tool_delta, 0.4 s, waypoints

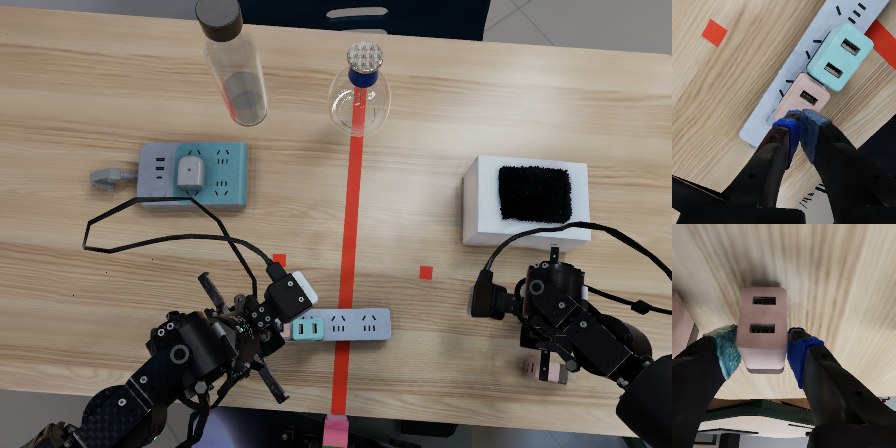R 306 741 52, 34 94 -7, 20 0 98, 26. L -71 674 39, 26 95 18, 58 0 -82, 0. Camera 769, 2 97 25, 100 -2 0

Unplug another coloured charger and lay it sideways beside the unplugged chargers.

R501500502500500500520 L500500500500500500500
